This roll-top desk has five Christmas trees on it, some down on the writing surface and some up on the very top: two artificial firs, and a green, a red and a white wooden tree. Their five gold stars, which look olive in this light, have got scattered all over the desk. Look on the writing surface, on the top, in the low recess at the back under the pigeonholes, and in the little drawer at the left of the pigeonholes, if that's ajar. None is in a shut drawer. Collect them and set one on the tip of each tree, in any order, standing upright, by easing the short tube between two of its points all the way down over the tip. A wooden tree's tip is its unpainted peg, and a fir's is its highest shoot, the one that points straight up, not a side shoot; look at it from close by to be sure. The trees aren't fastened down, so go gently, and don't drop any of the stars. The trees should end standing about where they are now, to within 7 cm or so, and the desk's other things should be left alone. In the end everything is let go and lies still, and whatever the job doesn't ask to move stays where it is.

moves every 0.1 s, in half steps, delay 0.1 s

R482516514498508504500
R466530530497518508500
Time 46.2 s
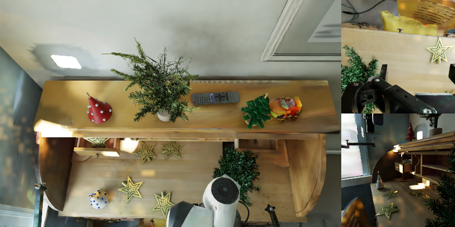C565 R522753266499600493400498493083e494682155

R448546546494526511500
R436556556494530511500
R432560562492532513500
R447544548495526509500
R449540548494526511500
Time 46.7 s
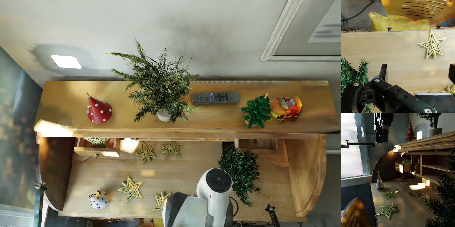C565 R512763273491599490401492508083e495680163

R447538552494530511500
R438540559494534513500
R451530550497526510500
R449534552495526509500
R446538556494528511500
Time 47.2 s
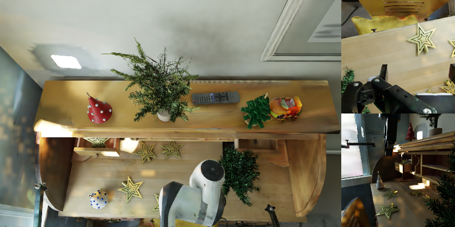C565 R503771280484598489404487524083e495680172

R438544560494532511500
R451534550495526509500
R449538550495526509500
R445542551495530509500
R438548557495534509500
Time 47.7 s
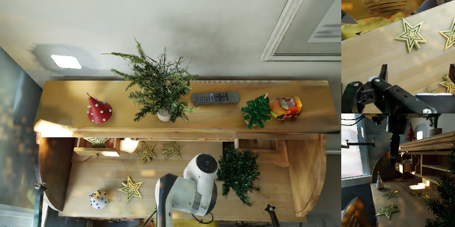C565 R494780287476597489410483540083e496680180

R452536544495526507500
R450540544495526505500
R448544546495530505500
R439552551493534507500
R450540540495526505500
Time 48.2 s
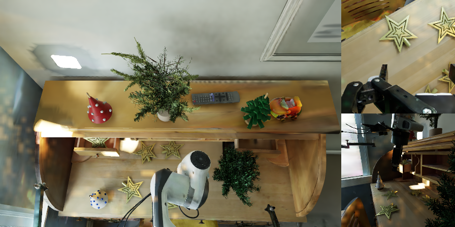C565 R485789294472595491418481555083e496681188

R451546538493526505500
R448550540494530503500
R440558545493534505500
R451544536496526503500
R451550536494528503500
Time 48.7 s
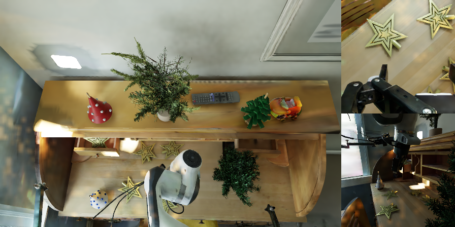C565 R477799299469595492428482567083e495683196

R449554536494530501500
R443562539494534501500
R451548532494526501500
R450554530494528501500
R449558532494532499500
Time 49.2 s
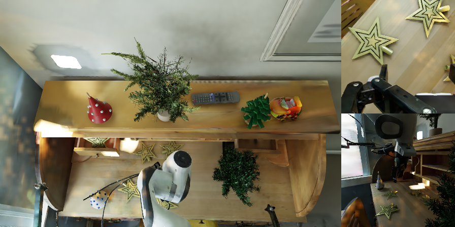C565 R469810303469595494439485578083e494686205

R443564533492536499500
R438572530492538497500
R434576530490542497500
R440566527492538497500
R438566524491542495500
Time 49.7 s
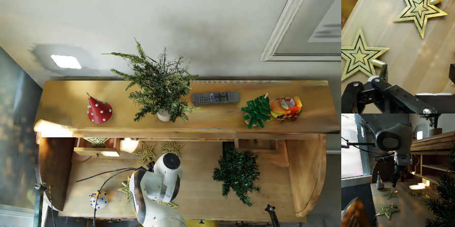C565 R459823306471596496457491590083e491690213

R436566524491544493500
R451550520493536493500
R451550518493538491500
R454550516493544489500
R450550514494550487500
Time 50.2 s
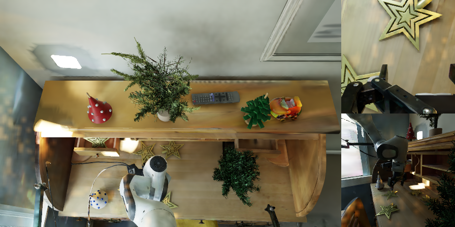C565 R449833308474597498480496598083e485695220

R446548509492552485500
R445540505492552483500
R449532503494554483500
R452522500496554481500
R456514498496554481500
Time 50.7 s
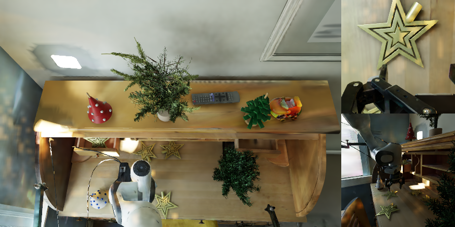C565 R439840306483599500512502599083e476699222

R456510494496554481500
R460508495496552483500
R472506498498538488500
R478504499496534487500
R484504500495530489500
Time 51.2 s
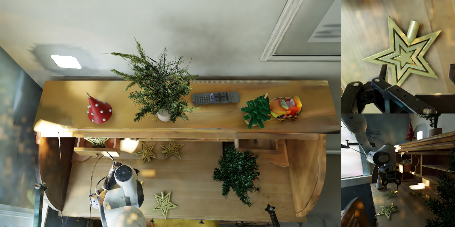C565 R431842304492600502539501592083e468700220

R486502500495528489500
R484502500495526489500
R488502500497520492500
R488502500497518492500
R488502498495518491500
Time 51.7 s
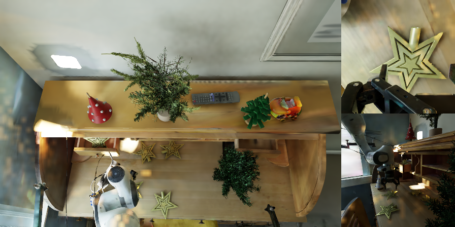C565 R428843303496600502552500586083e464702219

R488500498495520491500
R490500501497516492500
R494498503497510494500
R499500504497506494500
R503498504497504496500
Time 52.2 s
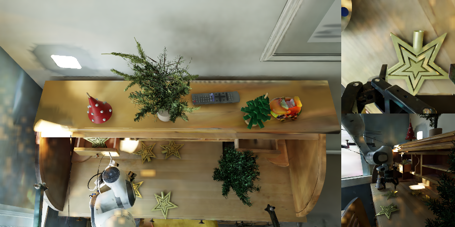C565 R426843302498600501558500582083e462702219

R503498504
R501498504
R499498504
hold
hold
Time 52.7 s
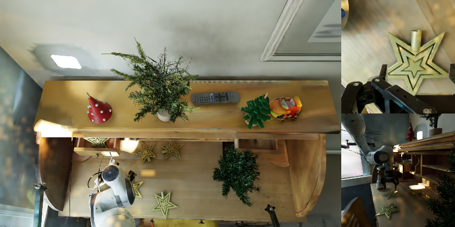C565 R426843303500600500559500581083e461703219

hold
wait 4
R502520498
R504536499
R502538500
R499544504
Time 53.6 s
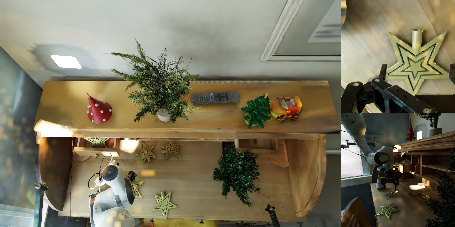C565 R427846302502600499559500581083e460704220

R497542508
R493538507e480524512
R491532507503500504500e481520508
R491526507503500504500
R491524507503498504500
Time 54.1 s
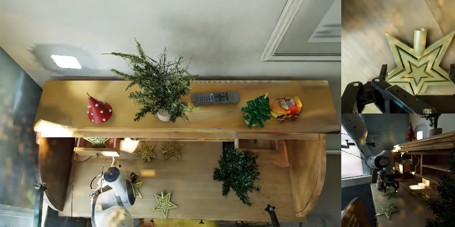C565 R427852302503600499560499580083e457708222

R493522507503498506500
R493520507503498506500
R495518507503498506500
R493518507503498506500
R493514505503498506500
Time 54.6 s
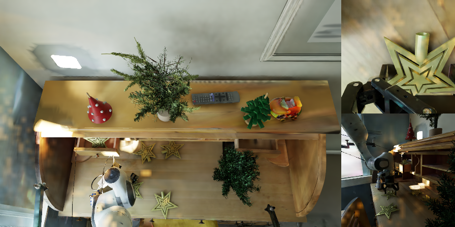C565 R427855302503600499560499580083e456710223

R493512505503498506500
R493512505501498506500
R493512505
R493512505e492508501
R494512503e492508501
R496510503
R498510502
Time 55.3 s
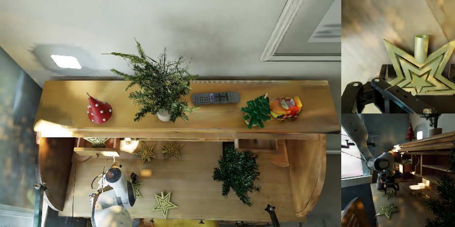C565 R427855303500600499560501580083e456710223

R500510500
R500510498
R500510498
R500510498
R502510498
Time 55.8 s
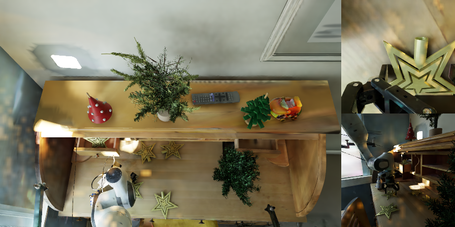C565 R426855303500600500559500580083e455710223

R502510498
R502510498
R502510498
R502496498
R500484498
R500484498
R500486498
R502486498
R502488498
R502488498500500500460
R502488498500500500460
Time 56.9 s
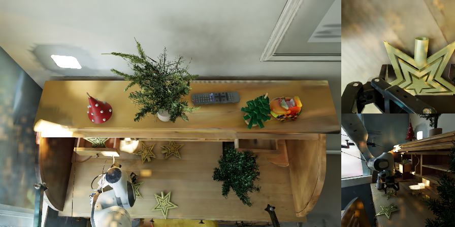C565 R426855303500600500559500581081e455710223

R502474496500500498460
R507466495500500498460
R509436495501494494460
R509408495501488492460
R509374493504476486490
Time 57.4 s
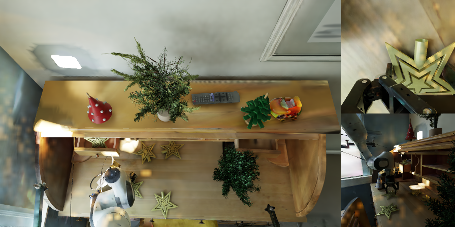C565 R426852305501600502557498582070e455708220

R509352491504470482490e530424425
R512338487507464479490e537420418
R514336484507460477490
R517340480507456477490
R523344479505456474490
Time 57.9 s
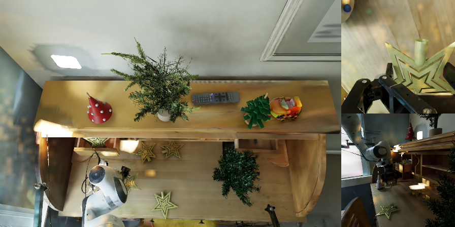C565 R424828307513599511535486593070e457699211

R529346480505456474490
R531348482505456474490
R530348484507456475490
R530346488507458475490
R529346494510458473490
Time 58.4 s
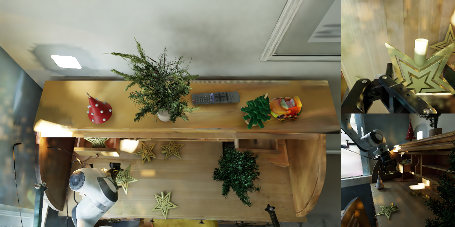C565 R425805308523595522503477597070e465691202

R530346500510460473490
R531346508512460471490
R532348514514462470490
R533348522516464468490
R533348526516466468490
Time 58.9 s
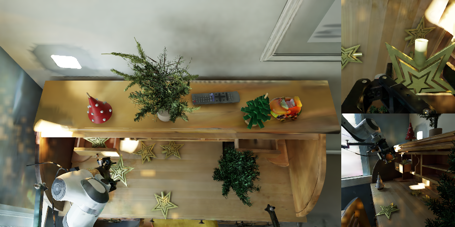C565 R425780312531588537473471592070e473686196

R534348535519466466490
R533348541521468464490
R534348547523470465490
R534348551523470465490
R531346554525472463490
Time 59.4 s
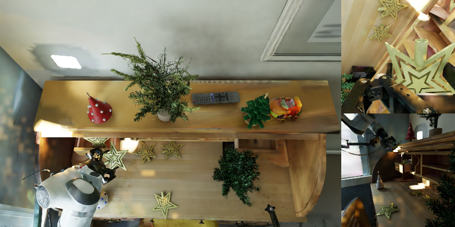C565 R426756321537575555447468578070e477684193

R531346558527474461490
R525348560527476461490
R518350561529476461490
R510352562529478461490
R502354563531478462490
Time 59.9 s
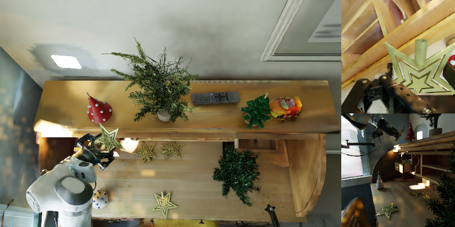C565 R427733333540555573426472561070e477684193

R488356565531476462490
R479360568533476462490
R469362571535478462490
R464364572535478462490
R455364571535480462490
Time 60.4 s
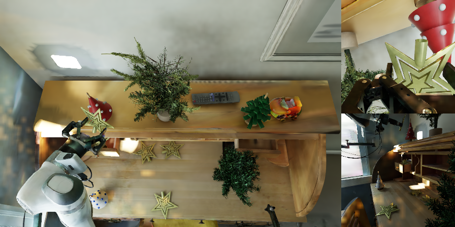C565 R419711343536532588412480543070e473686195

R449364570537480460490
R441364569539482461490
R435366568539482461490e456534547
R442378561535484466490e462534547
R453392554532486472490
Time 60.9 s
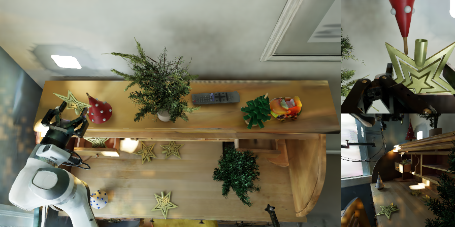C565 R404692353527507596404495527070e465690200

R477416539523492481490
R497436526515498490490
R508450515511500495490
R515456510508500497490
R519460507508500497490
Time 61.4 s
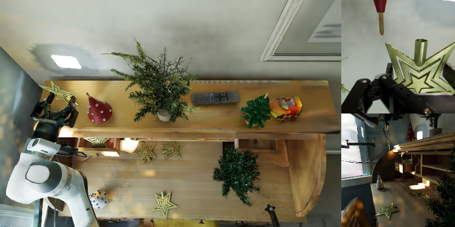C565 R399687357523498597403500523070e461694204

R521462507508500499490
R520468505
R514480502
R506490497
R503498494
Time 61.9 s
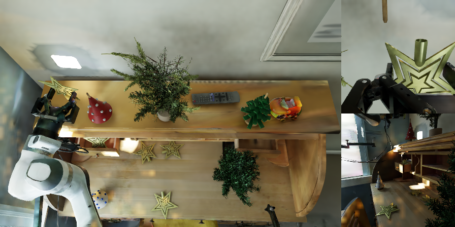C565 R402682359524494597403501524070e461694205

R501502494
R501504494
R502506496
R504506497
R504506497
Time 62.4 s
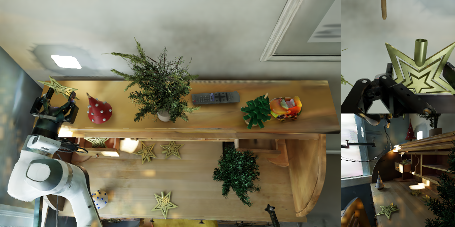C565 R401681358523494597403500523070e462694205

R504506497
R502504496
hold
hold
hold
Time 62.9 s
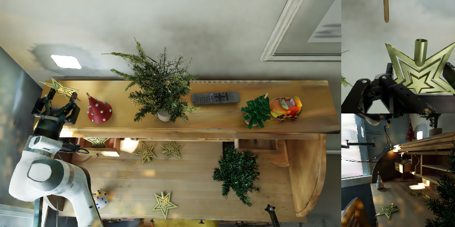C565 R402682358523495597403500523070e462693204

hold
hold
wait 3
R519494512498492498490
R537490523498482498490
R550490533496476498490
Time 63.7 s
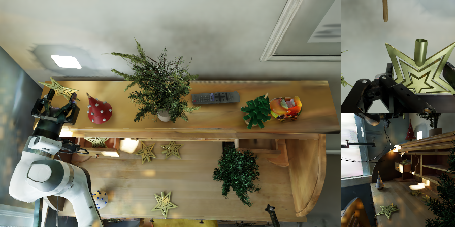C565 R402682359520495598402501520070e464693204

R560492534496474498490
R553494527496476499490
R538498519498480500490
R524504513498484500490
R515508512498488500490
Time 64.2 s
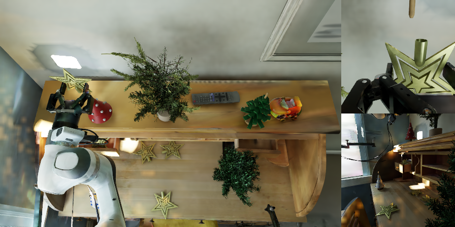C565 R412680364506496600400502506070e470690205

R511510511498490500490
R511508511498490500490
R509510509500492500490
R507512507
R505510505
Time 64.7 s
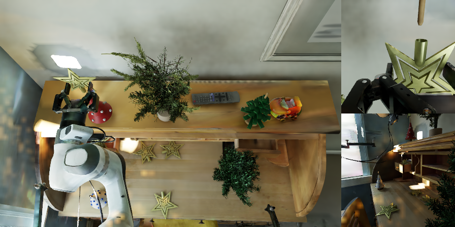C565 R414683365501497600400503501070e472690205

R501506504
hold
R502496502
R502496502
R502496502
R502496502
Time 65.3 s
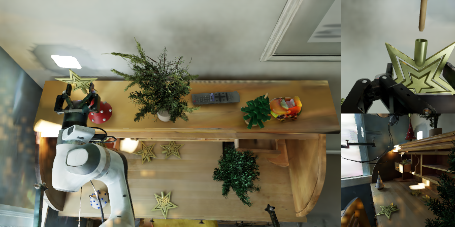C565 R414684365501497600400502501070e472690205

R501498504
R501498504
hold
R498496502
R496496501
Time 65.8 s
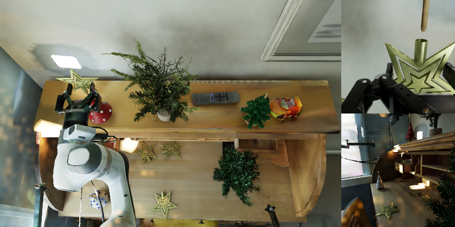C565 R414684366500497600400502500070e472690205

R496496501
R496496501
R496498501
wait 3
R498504502
R498508502
R500514502
R500520502
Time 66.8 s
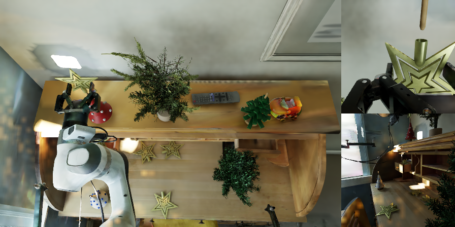C565 R414684366500496600400502500070e472690205

R500518500
R502522500
R502522498
R504520499
R504520497
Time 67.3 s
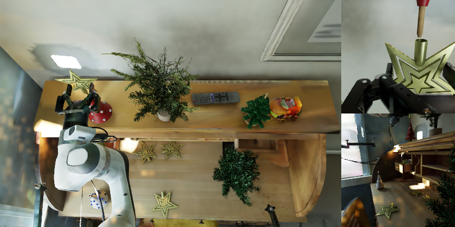C565 R413686366499496600400503500070e472690206

R505520495
R507518495
R507516495
R507512495
R507510495
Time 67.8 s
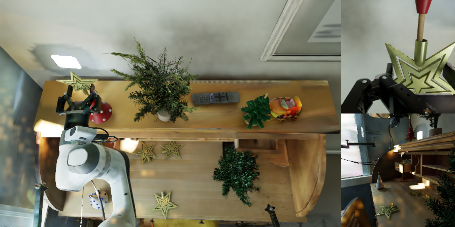C565 R413687366499496600400503499070e472690206

R505510495
R507510495
R505508495
R505504495
R503500494
R503498494
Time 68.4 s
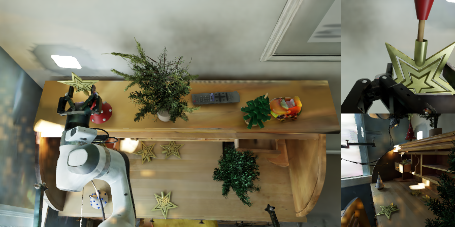C565 R413689366500496600400502500070e472690206

R503496494
R502496496
R502498496
hold
hold
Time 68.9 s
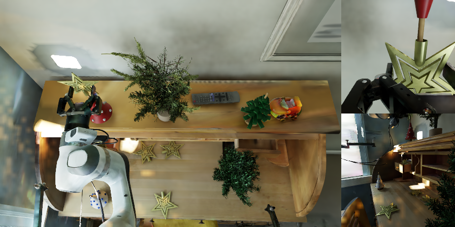C565 R414688365500496600400502500070e472690205

hold
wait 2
R500510502
R500518502
R502522502
R500518502
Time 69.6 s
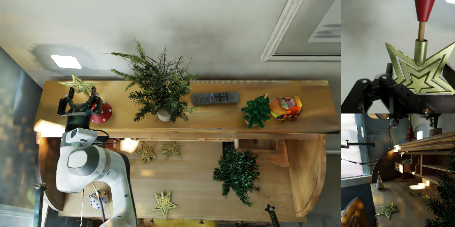C565 R414690365500496600400503500070e472690205

R500516502
R500516502
R500518502
R500520502
R500516502
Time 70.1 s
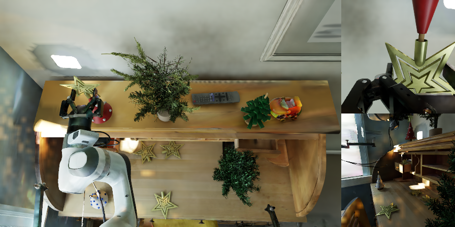C565 R414693365500496600400503500070e472690205

R500510502
R500508502
R500508502
R500508502
R500508502
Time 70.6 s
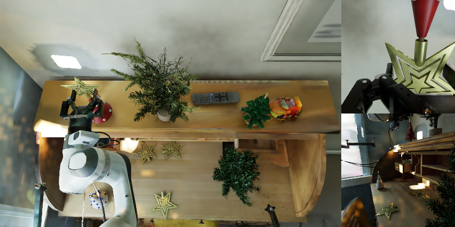C565 R414694365500496600400503501070e472690205

R500508502
R500508502
R500508502
R500508502
R500508502
R500508502
R500508502
R500508502
R500504502
R498500502
R498500502498500500514
R498500502498500500514
